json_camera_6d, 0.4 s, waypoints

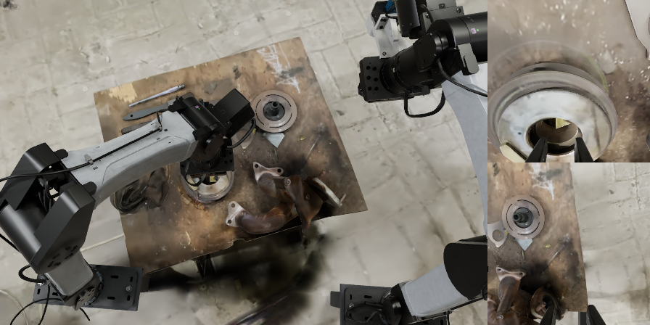R 218 -128 667, -14 2 99, 98 -11 14, 26. L -70 13 821, 1 29 96, 100 -10 2, 23. Camera 844, 1 -29 -96
{"right": {"position": [0.218, -0.128, 0.667], "rotation": [-0.115, -0.993, 0.008, 0.984, -0.112, 0.139], "gripper": 0.026}, "left": {"position": [-0.070, 0.013, 0.821], "rotation": [-0.098, -0.953, 0.286, 0.995, -0.095, 0.023], "gripper": 0.023}}

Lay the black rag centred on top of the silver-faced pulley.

{"right": {"position": [0.218, -0.128, 0.667], "rotation": [-0.115, -0.993, 0.008, 0.984, -0.113, 0.139], "gripper": 0.026}, "left": {"position": [-0.086, 0.016, 0.804], "rotation": [-0.085, -0.951, 0.296, 0.996, -0.077, 0.040], "gripper": 0.025}}
